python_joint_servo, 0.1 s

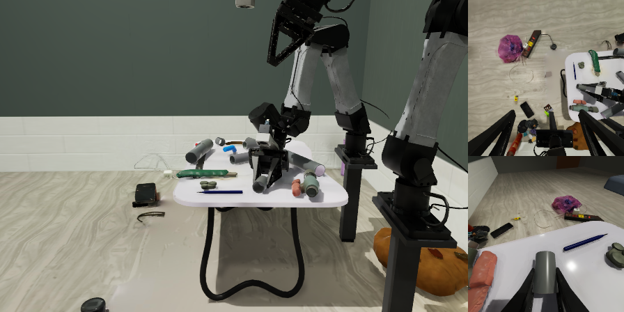R joints 30 115 36 42 -40 -25, 291 65 18, 20 87 -46, 97 -24 -1, 30. L joints 12 76 98 -83 5 10, 275 275 315, 47 1 -88, 1 -100 -1, 95. Camera 294 938 319, 7 -96 -26, -100 -8 0
right.servo_j([0.520, 2.004, 0.627, 0.730, -0.702, -0.444])
right.gripper.move(0.030)
left.servo_j([0.215, 1.332, 1.705, -1.457, 0.093, 0.183])
left.gripper.move(0.095)

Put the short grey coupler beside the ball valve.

right.servo_j([0.521, 2.003, 0.622, 0.744, -0.691, -0.427])
right.gripper.move(0.000)
